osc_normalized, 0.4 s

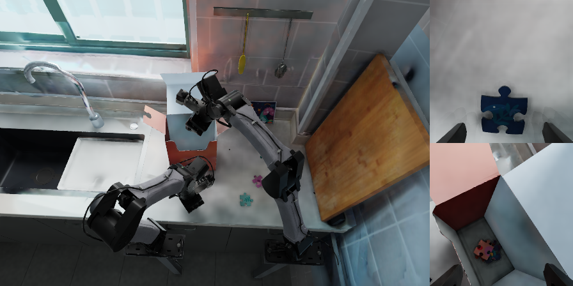R 389 132 254, 33 53 -78, 91 -41 10, 78. L 167 140 26, 6 -3 -100, -78 -62 -2, 72. Camera -171 42 967, 54 1 -84, 5 -100 2

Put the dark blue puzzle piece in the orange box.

[0.003, -0.370, 0.413, 0.481, -0.022, 0.351, -0.72, -0.004, 0.007, -0.051, 0.047, 0.064, -0.007, -0.58]
